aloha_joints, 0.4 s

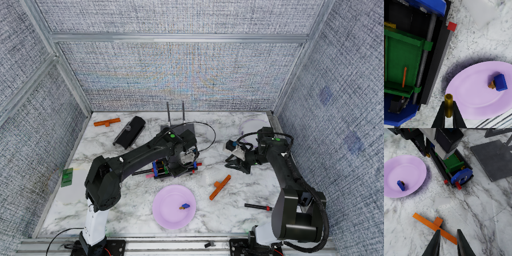R joints -6 85 65 -62 -48 -78, 288 -210 170, 19 73 -66, 97 -25 0, 22. L joints -47 119 105 -76 1 10, 273 10 109, 1 -2 -100, -84 -54 0, 8. Camera -126 -51 887, 65 -1 -76, -1 -100 1
[-0.821, 2.073, 1.837, -1.323, 0.011, 0.174, 0.09, -0.104, 1.482, 1.143, -1.078, -0.844, -1.357, 0.24]

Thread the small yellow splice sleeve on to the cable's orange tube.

[-0.712, 2.389, 2.339, -1.519, -0.007, 0.634, 0.00, -0.104, 1.482, 1.143, -1.078, -0.844, -1.357, 0.23]
